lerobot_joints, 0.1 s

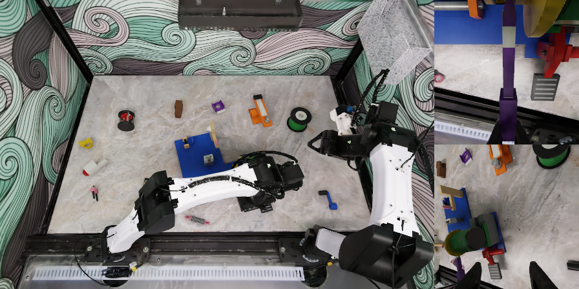R joints -19 73 69 -69 -31 -8, 270 -307 221, 42 41 -81, 0 -89 -45, 50. L joints -73 129 120 -83 -2 -89, 126 -109 120, 4 3 -100, 27 -96 -1, 14. Camera -90 0 890, 48 -1 -88, 0 -100 1
{"right_j1.pos": -19.3, "right_j2.pos": 73.5, "right_j3.pos": 69.5, "right_j4.pos": -69.1, "right_j5.pos": -31.5, "right_j6.pos": -8.3, "right_grip.pos": 53, "left_j1.pos": -72.8, "left_j2.pos": 128.5, "left_j3.pos": 120.1, "left_j4.pos": -82.6, "left_j5.pos": -2.2, "left_j6.pos": -89.5, "left_grip.pos": 15}

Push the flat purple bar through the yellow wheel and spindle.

{"right_j1.pos": -19.3, "right_j2.pos": 73.5, "right_j3.pos": 69.5, "right_j4.pos": -69.1, "right_j5.pos": -31.5, "right_j6.pos": -8.3, "right_grip.pos": 53, "left_j1.pos": -72.7, "left_j2.pos": 128.8, "left_j3.pos": 120.1, "left_j4.pos": -82.3, "left_j5.pos": -1.2, "left_j6.pos": -89.1, "left_grip.pos": 0}
